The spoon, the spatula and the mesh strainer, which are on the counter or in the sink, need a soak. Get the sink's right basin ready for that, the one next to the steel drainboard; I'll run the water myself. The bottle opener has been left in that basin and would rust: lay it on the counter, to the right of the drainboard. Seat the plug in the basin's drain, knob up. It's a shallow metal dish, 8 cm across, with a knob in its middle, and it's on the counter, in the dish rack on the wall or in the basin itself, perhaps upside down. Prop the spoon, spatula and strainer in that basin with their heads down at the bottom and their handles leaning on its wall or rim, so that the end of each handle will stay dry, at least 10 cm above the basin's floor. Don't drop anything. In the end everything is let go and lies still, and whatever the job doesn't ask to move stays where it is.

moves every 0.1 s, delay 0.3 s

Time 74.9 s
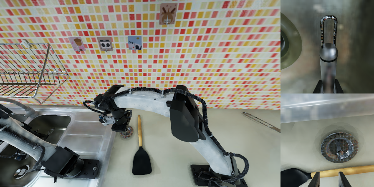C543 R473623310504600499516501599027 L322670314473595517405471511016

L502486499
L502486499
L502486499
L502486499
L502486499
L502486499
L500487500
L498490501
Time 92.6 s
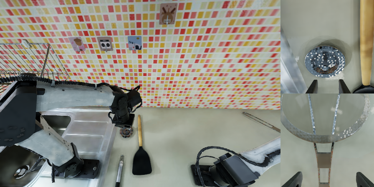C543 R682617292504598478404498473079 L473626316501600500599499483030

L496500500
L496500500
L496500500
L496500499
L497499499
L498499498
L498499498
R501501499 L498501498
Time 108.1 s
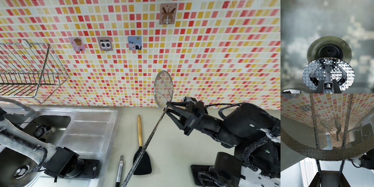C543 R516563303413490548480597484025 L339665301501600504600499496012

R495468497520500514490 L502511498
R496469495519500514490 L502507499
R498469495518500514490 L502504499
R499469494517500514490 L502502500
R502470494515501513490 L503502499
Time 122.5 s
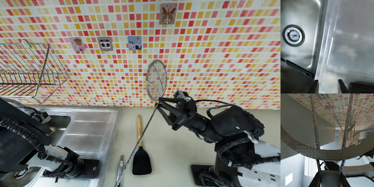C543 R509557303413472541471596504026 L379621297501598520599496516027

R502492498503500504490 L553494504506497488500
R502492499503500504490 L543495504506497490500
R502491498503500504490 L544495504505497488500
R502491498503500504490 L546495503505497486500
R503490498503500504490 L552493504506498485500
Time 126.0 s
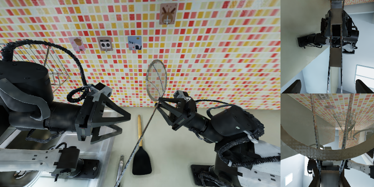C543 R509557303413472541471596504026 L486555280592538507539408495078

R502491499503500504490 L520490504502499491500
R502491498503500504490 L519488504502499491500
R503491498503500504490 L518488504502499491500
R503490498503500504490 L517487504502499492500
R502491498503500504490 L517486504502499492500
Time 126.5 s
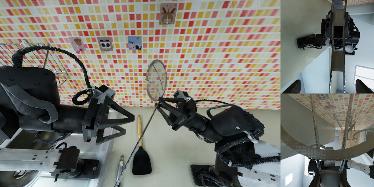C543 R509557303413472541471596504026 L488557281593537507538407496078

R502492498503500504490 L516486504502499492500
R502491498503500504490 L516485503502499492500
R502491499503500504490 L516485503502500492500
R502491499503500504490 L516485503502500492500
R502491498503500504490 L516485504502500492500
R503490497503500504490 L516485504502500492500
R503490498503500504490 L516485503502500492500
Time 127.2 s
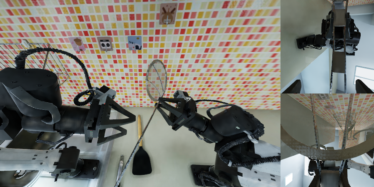C543 R509557303413472541471596504026 L489557281592537508538407496078

R502491498503500504490 L516485503502500491500
R502492499503500503490 L515485503502500491500
R502491499503500504490 L515485503502500491500
R502491498503500504490 L515485503502500492500
R501491497503499504490 L515485503502500492500
R502490498503500504490 L515485503502500492500
R503491498503500504490 L515485503502500492500
R503490498503500504490 L515485503502500492500
R502491498503500504490 L515485503502500492500
R502492499503500503490 L514486503502500492500
R502492499503500504490 L510485503502500492500
R502491498503500504490 L507486502502500493500
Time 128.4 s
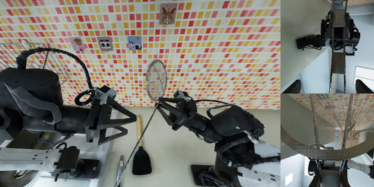C543 R509557303413472541471596504026 L490557281593537508537407496078

R501491497503499504490 L505488501502500494500
R502490498503500504490 L505489500502500494500
R503491498503500504490 L505489501502500494500
R503490498503500504490 L506490500501499495500
R502491498503500504490 L508492499501499495500
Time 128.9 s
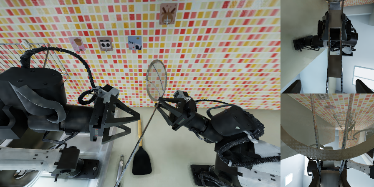C543 R509557303413472541471596504026 L492556281593535508535407495078

R502492498503500504490 L513494498501498495500
R502492498503500504490 L518495498500497495500
R502491498503500504490 L521496499500496495500
R502491499503500504490 L521495501500496495500
R502491498503500504490 L517493503500496494500
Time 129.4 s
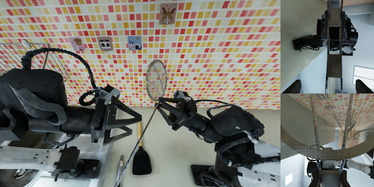C543 R509557303413472541471596504026 L493557280593535507535407495078

R503490498503500504490 L515491504500497493500
R503490498503500504490 L513491504501498493500
R502491498503500504490 L513490503501498493500
R501492498503500504490 L511490502501498494500
R502492499503500504490 L511491502501499494500
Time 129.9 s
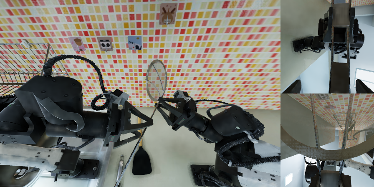C543 R509557303413472541471596504026 L499560280592537509537407496078

R503490498503500504490 L511491502500499494500
R503490498503500504490 L510491502500499494500
R502490498503500504490 L509492502500499495500
R502492498503500504490 L507491501500499495500
R502491498503500504490 L506491501500499495500
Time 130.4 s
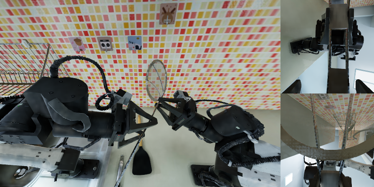C543 R509557303413472541471596504026 L502560280593536510536407496078

R502491498503500504490 L505490501501499495500
R502491499503500504490 L505490501501499495500
R502491499503500504490 L505490501501499495460
R502490498503500504490 L504490501501500495460
R503490497503500504490 L504490501501500494460
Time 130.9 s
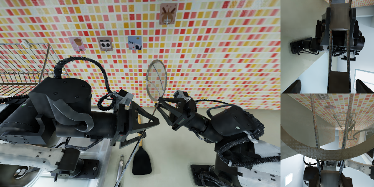C543 R509557303413472541471596504026 L503560281593536510537407497078

R503488497503500505490 L503492501500500496460
R503488498503500505490 L503494501500500497470
R503487498504500505490 L502496500500500497474
R503487498504500505490 L502496499500500497474
R503487498504500505490 L502496500500500497474
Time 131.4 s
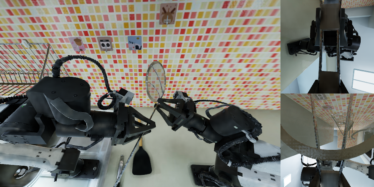C543 R508559303413474542473596503026 L503559281594534511534406496026

R503487497504500505490 L502496501
R503487497504500505490 L502496501
R503487497504500505490 L502496500
R503487498504500505490 L502496500
R503487498504500505490 L502496500
R503487498504500505490 L502496500
R504487497504500506490 L502496500
R504486497504500506490 L502496500
R504486497504500506490 L502496501
R503486497504500505490 L502495501
R503486497504500505490 L502495501
R504485497504500505490 L502495501
R503486498504500505490 L502495500
R503486498504500505490 L502495501
R503486498504500505540 L502495501
R503485497504500505540 L502495501
R503486497504500505540 L502495500
R502493499502500503517 L502490500501500497490
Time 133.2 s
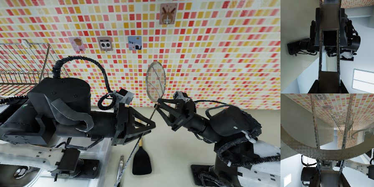C543 R509559303413474542472596504029 L503559281594533511534406496026

R501496500501500501512 L502490500501500497490
R500498500 L502490500501500497490
L501489500501500497490
L501489501501500497490
L501489500501500497490
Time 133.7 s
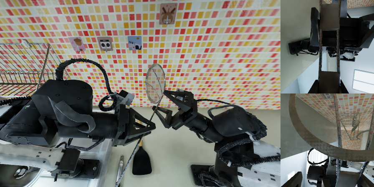C543 R509555303414468541468594507079 L503561281593535511535406497026

R504501498 L501489500501500497490
R509503495 L501489500501500497490
R519510492499500499500 L501489500501500497490
R527520491497501497500 L501489501501500497490
R529528499493504493500 L497494502503500500490
R525535507489506489500 L494497503504501502490
R516547520483509483500 L487502505509503505490
R511557530477511478500 L479507506513506509490
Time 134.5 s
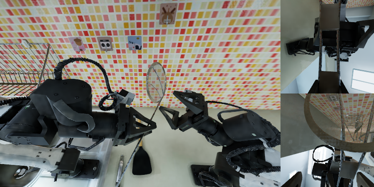C543 R518553300417463542464593512080 L504560281594533510533406497026

R513555531475512478500 L470510507517509513490
R518545528477513480500 L463512506519512515490
R522539523479514481500 L459512503521515516490
R524540521480514481500 L458514502521517517490
R527543520479514481500 L456516501521517518490
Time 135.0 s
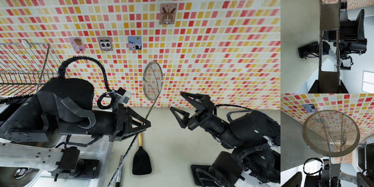C543 R528564310423482562480598503080 L499564285590541513543411487026

R531545519478515481500 L455517501521518519490
R533543514477515481500 L454518502520518520490
R533541509478514482500 L453518503520518520490
R523531503483509486500 L466511497514515515490
R525532501483509487500 L466511496513515515490
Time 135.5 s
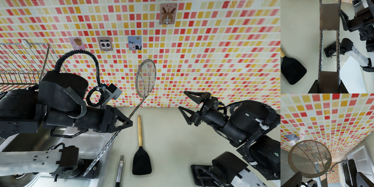C543 R539574320439510579498599486080 L485571291580558516559428463026

R530532501482511486500 L464511498513516516490
R527525501485510489500 L468507498511513512490
R529525499484510488500 L465508499511513514490
R532527496483511487500 L463509497511514515490
R529523496485510489500 L468506496509513513490
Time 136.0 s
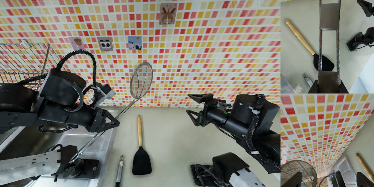C543 R550583323455533583509594468080 L472578296567571520568451446026

R531524494484510489500 L465508497509512514490
R533525492482511488500 L462509496509513515490
R530521492484510489500 L466508495507512514490
R530521489483509489500 L464510493506512515490
R533521487482510489500 L463512491505513516490
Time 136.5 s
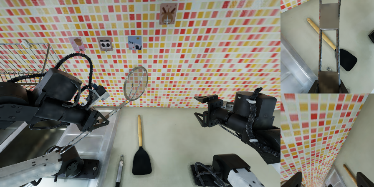C543 R561590325472549583514587453080 L460583301554580526572472436026

R533520486483510490500 L463512491504511516490
R532520485482510490500 L461516488503509516490
R531519482482509491500 L461521485501509517490
R533518482482510491500 L457526484499507519490
R534517480482510491500 L456529482496504519490
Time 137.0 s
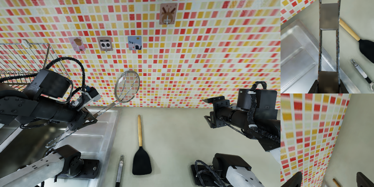C543 R574595324491563577516577438080 L445587305539586533573493432026

R532517478481509491500 L458529479494504519490
R532515477481509491500 L459528477493503517490
R523512480484506493500 L474522477492505512490
R521511480485505494500 L475520475491503511490
R521511479485506495500 L474520474490502510490
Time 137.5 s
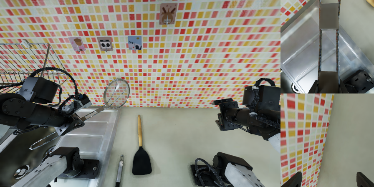C543 R587599321509574566513565425080 L428594305518591538575513435026

R523510478484507495500 L469521472489497510490
R518509480486505496500 L468520470487494509490
R513508482488504497500 L471517470486495507490
R508506483489503498500 L476515472487496504490
R504505486491502499500 L475514474487494501490
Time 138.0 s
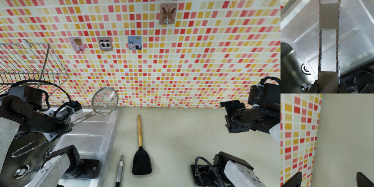C543 R597602317521580556511555417080 L412600301497594534578523443026

R501505487492501500500 L474514477487493499490
R500505488493501501500 L473513481489493498490
R499505488493501501500 L471511483491493498490
R499505488493501502500 L470510484492492497490
R499505488493501502500 L467509485493491496490
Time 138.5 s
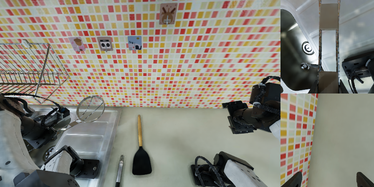C543 R600602316525582552511551415080 L397604293483597520586524454026

R499505488493501502500 L479506490495495496490
R498505489493501502500 L477502492497495497490
R497505489494501502500 L472497493498494499490
R498504490494501501500 L465497491498491498490
R498504491495501501500 L472497493498492498490
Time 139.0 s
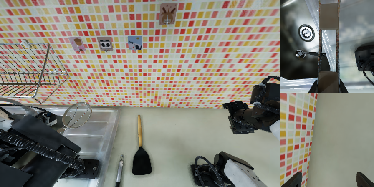C543 R600603315525582551511550414080 L382609287484598508592518465026

R498504491495501501500 L472500493499493497490
R498504492495501501500 L471499493499493497490
R498504492495501501500 L466501491499491496490
R498504492496501501500 L474501493499493497490
R498504492496501502500 L475505493499494497490
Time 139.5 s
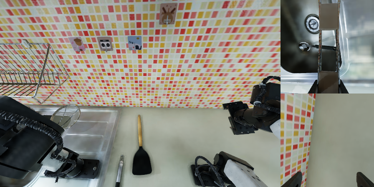C543 R600603315525583550511549413080 L368609284482598503595518475026

R498504492496501502500 L474507493499493496490
R497504492496500502500 L468512492499492494490
R497504492496500502500 L476509493500493495490
R497504492496500502500 L478512493499493495490
R497504493496500502500 L479516494499493495490
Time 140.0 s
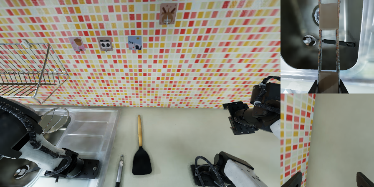C543 R600603315525583550510549413080 L353613281483599499597517483026

R496504493496500502500 L475523493498493493490
R497503494496500502500 L482519494498494494490
R497502495497500501500 L485522494498494494490
R497502495497500501500 L486525496497495494490
R498502495497500501500 L484533496496495492490
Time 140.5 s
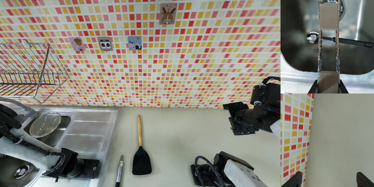C543 R600603314525584549510548413080 L340620279486599495598514489026

R498502495497501501500 L490527496497496493490
R498502496 L493527497497496493490
R498502496 L495524499497497493490
R498502495 L496527499497497493490
R499502495 L499527499497497492490
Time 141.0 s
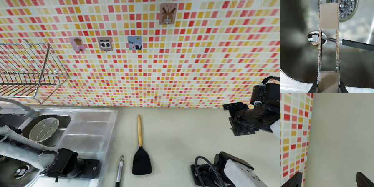C543 R600603314525584548510547413080 L332632278489599491599511492026

R499502495 L503518499498498493490
R499502495 L504514500498498493490
R498502496 L506512501499499494490
R498502496 L507512502499499493490
R499502495 L509513502499499493490
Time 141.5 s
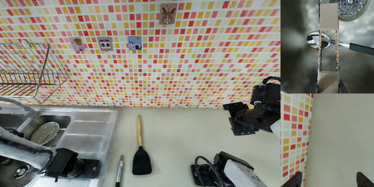C543 R600603314525584548510547413080 L327641277491599487599508494026

R499502495 L510513502499499492490
R499502495 L510512502499499492490
R498502496 L511509502499499492490
R499502495 L511508501499499493490
R499502495 L512508501499499493490
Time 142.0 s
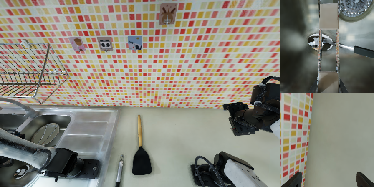C543 R600603314525584548510547413080 L325645277491599486599508494026

R499502495 L512507501499499493490
R498502496 L513506501499499493490
R498502496 L513505501500499493490
R499502495 L513505501500499493490
R499502495 L514505501500499492490
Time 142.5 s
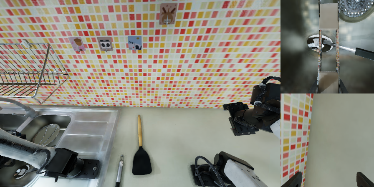C543 R600603314525584548510547413080 L325647277491599486600508494026

R499502495 L514505501500499492490
R498502496 L514505501500499492490
R499502496 L513505501500499493490
R499502495 L513504501500499493490
R499502495 L512503501500499493490
R498502496 L511502501500499494490
R498502496 L511502501500500494490
R499502495 L511502501500500494490
R499502495 L511502501500500494490
R499502495 L512502501500500494490
R498502496 L511502501500500494490
R498502496 L511502501500500494490
R499502495 L511502501500500494490
R499502495 L511502501500500494490
R499502495 L511502501500500494490
R498502496 L511501500500499494490
R498502496 L511501499500499495490
R499502495 L509500499499499496490
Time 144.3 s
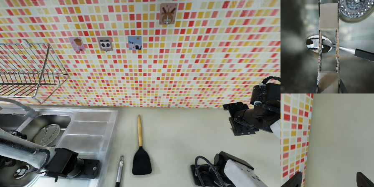C543 R600603314525584548510547413080 L325648277493599485600507494026

R499502495 L507500499
R499502495 L506500499
R498502496 L505500499
R498502496 L505500499
R498502495 L505501499
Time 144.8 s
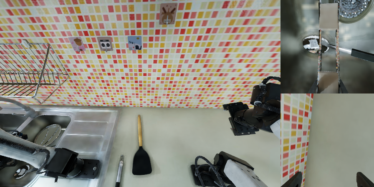C543 R600603314525584548510547413080 L327648278495599485600504495026

R499502495 L505502499
R499502495 L505503500500500498490
R499502495 L505507499501500498490
R498502496 L505510499
R498502496 L505514499502501498490
R499502496 L504517499503501498490
R499502495 L503519500504501499490
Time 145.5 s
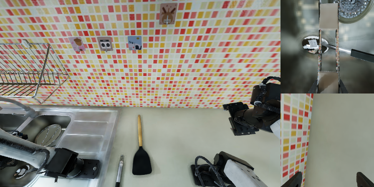C543 R600603314525584548510547413080 L327648278496599485600503495026

R499502495 L503520500504501499490
R499502496 L504521502505501499490
R498502496 L505521501506501499490
R498502496 L506520500506501499490
R499502495 L506518500506501499490
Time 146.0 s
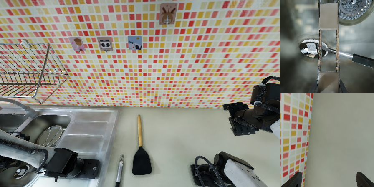C543 R600603314525584548510547413080 L327653278497599485600502495026

R499502495 L505516500506501499490
R499502495 L505516500506502499490
R498502496 L506516500507502499490
R498502496 L507516500507501499490
R498502496 L507516500507501499490
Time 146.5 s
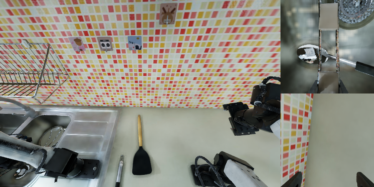C543 R600603314525584548510547413080 L327658278497599488600502495026

R499502495 L506516501506501499490
R499502495 L506515501506501499490
R499502495 L505514501506501499490
R498502496 L505512500506501500490
R498502496 L505510500505501500490
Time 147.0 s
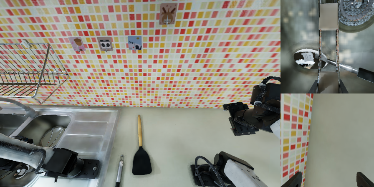C543 R600603314525584548510547413080 L327662278498600492600502495026

R499501496 L505510499504500500490
R499501496 L506509499504500499490
R499501497 L506509499504500499490
R499502497 L506509499504500499490
R499501497 L506509499504500499490
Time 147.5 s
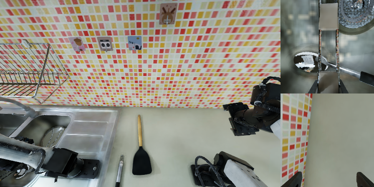C543 R600603313525584548510547412080 L327663278498600494600502494026

R499501497 L506509499504500499490
R499501497 L506509499504500499490
R499502497 L507509499503499499490
R499501497 L508508499
R499501498 L509508498
R499501498 L508508498
R499501498 L508508498
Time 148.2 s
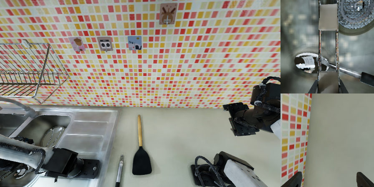C543 R600603313525585547510546412080 L327663278497600495600502493026

R499501498 L508508498
L509508498
L509508498
L509508498
L509508498
L509508498
L509508498
L509508498
